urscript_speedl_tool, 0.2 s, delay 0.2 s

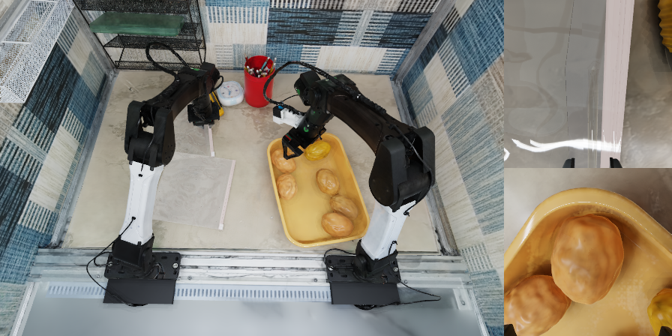R 147 712 436, -23 97 -6, 65 20 73, 87. L -146 815 588, -2 100 8, 99 0 14, 18. Camera 832, 2 89 46, 100 -2 0

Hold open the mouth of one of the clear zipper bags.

speedl(in_tool([0.000, 0.000, 0.000, 0.00, 0.00, 0.00]), a=5) # right
rq_move(22) # right
speedl(in_tool([0.001, 0.001, -0.003, 0.01, 0.00, -0.01]), a=5) # left
rq_move(255) # left
